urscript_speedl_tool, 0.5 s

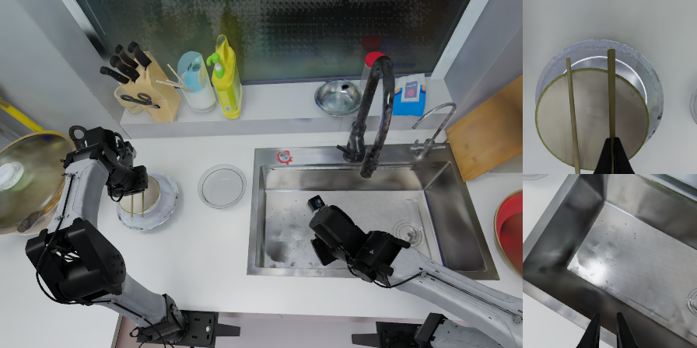R 84 737 223, -24 86 45, 89 1 45, 17. L -427 722 377, -5 98 21, 98 1 20, 4. Camera 1068, -9 87 49, 99 10 0

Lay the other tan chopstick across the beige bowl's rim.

speedl(in_tool([0.000, 0.000, 0.000, 0.00, 0.00, 0.00]), a=5) # right
rq_move(209) # right
speedl(in_tool([-0.001, 0.001, 0.000, 0.00, 0.00, 0.00]), a=5) # left
rq_move(255) # left
